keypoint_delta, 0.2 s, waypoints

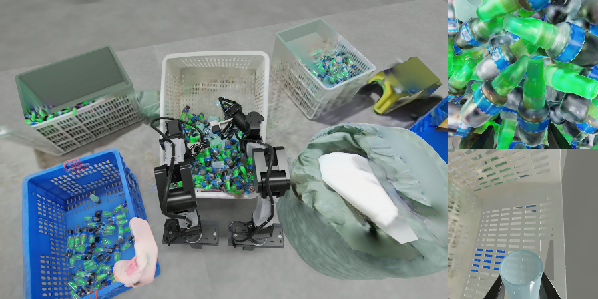R 3 737 650, -67 -14 73, -10 -96 -27, 29. L -143 927 496, 14 95 29, 38 22 -90, 47. Camera 1304, 2 87 50, 100 -2 0

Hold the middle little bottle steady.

R500500500497472492503528508 L499522498499500489502509482
